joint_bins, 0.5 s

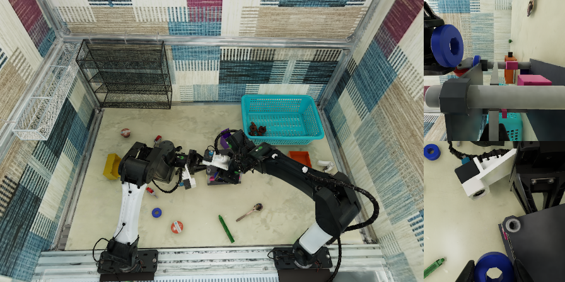R joints 39 92 69 -39 -20 -32, 268 -15 136, 12 54 -83, 97 -24 -2, 37. L joints -19 135 57 80 82 90, 342 16 81, -18 -98 0, 1 -1 -100, 6. Camera -168 33 982, 57 -3 -82, -2 -100 1

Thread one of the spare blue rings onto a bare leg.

123 132 129 131 123 124 83 128 128 128 128 128 128 0
